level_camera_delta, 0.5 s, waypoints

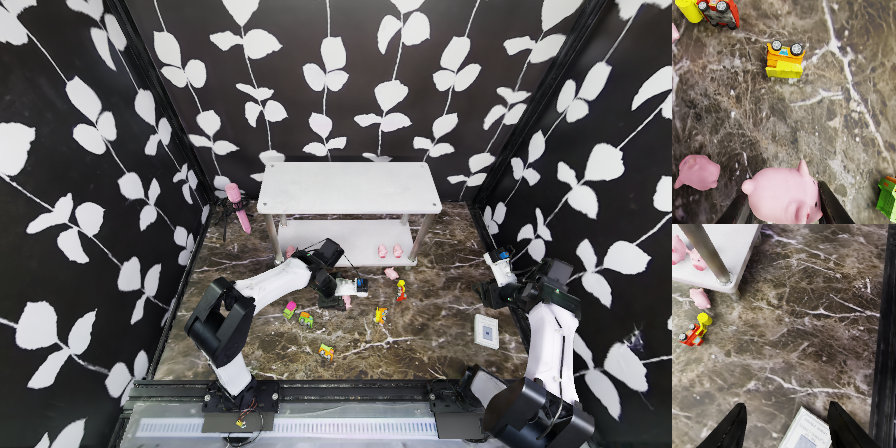R 432 726 362, -18 77 61, 96 1 27, 58. L 33 817 351, 48 87 -7, -9 -3 -100, 42. Camera 906, 1 78 63, 100 -1 0

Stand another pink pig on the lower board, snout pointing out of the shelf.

R500500500500500500501 L556437623507478426497
